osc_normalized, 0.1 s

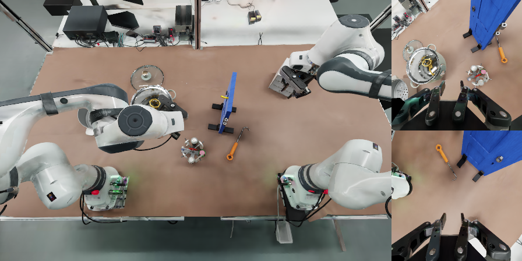R 383 -418 281, 0 0 -100, 86 51 0, 40. L 200 143 292, 33 -5 -94, -59 -79 -16, 43. Camera -51 22 935, 35 1 -94, 0 -100 -1

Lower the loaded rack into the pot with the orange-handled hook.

[0.000, 0.000, 0.000, 0.000, 0.000, 0.000, 0.06, 0.012, -0.135, -0.049, -0.006, -0.056, 0.015, -0.01]
